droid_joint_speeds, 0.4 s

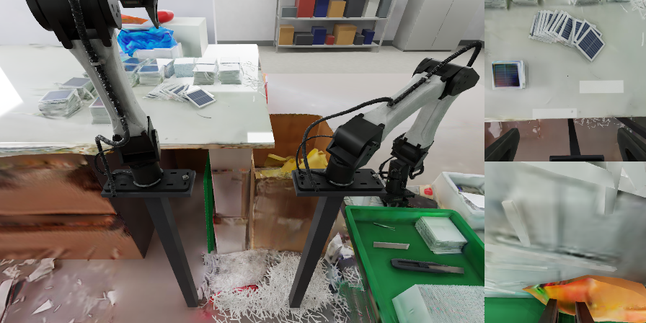R joints -60 159 71 -11 19 -63, 102 -518 532, -35 -3 -93, 8 -100 1, 15. L joints 12 78 97 -84 7 11, 276 270 1091, 45 -2 -89, -1 -100 2, 94. Camera -413 4 1205, 77 0 -64, 0 -100 0

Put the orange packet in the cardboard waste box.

[0.04, -0.34, -0.18, -0.19, -0.01, 0.04, 0.88, 0.00, 0.00, 0.00, 0.00, 0.00, 0.00, 0.00]
